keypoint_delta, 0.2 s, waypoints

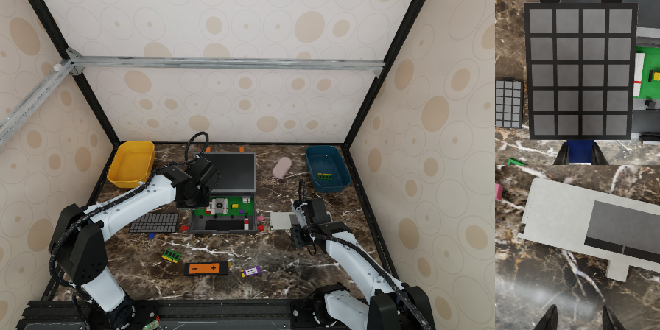R 199 807 367, -12 91 41, 96 1 27, 37. L -161 735 445, -2 94 35, 100 -1 9, 17. Camera 875, 2 76 65, 100 -2 0

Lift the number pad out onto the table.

R500499500496501499504501502 L403545545490500498518500504
